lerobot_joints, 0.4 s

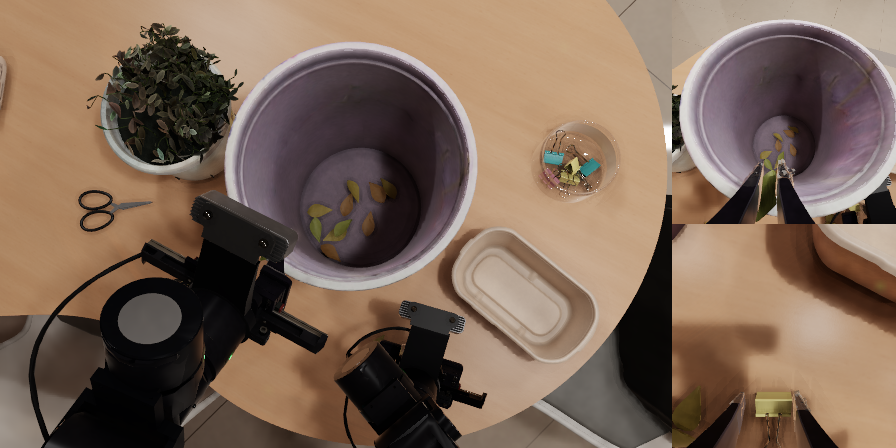R joints 42 127 99 -48 19 54, 391 -32 17, 34 -11 -93, -25 -97 2, 36. L joints -20 112 123 -48 5 5, 510 115 306, 70 -34 -63, -43 -90 0, 11. Camera 452 13 857, 13 9 -99, 4 -100 -8
{"right_j1.pos": 42.0, "right_j2.pos": 127.2, "right_j3.pos": 98.6, "right_j4.pos": -48.3, "right_j5.pos": 19.3, "right_j6.pos": 54.3, "right_grip.pos": 40, "left_j1.pos": -20.4, "left_j2.pos": 112.1, "left_j3.pos": 122.7, "left_j4.pos": -48.1, "left_j5.pos": 4.9, "left_j6.pos": 4.7, "left_grip.pos": 12}

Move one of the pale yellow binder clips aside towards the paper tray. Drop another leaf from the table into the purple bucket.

{"right_j1.pos": 41.9, "right_j2.pos": 126.7, "right_j3.pos": 100.0, "right_j4.pos": -50.5, "right_j5.pos": 19.1, "right_j6.pos": 54.3, "right_grip.pos": 41, "left_j1.pos": -23.8, "left_j2.pos": 119.3, "left_j3.pos": 131.2, "left_j4.pos": -45.4, "left_j5.pos": 0.3, "left_j6.pos": 1.0, "left_grip.pos": 0}
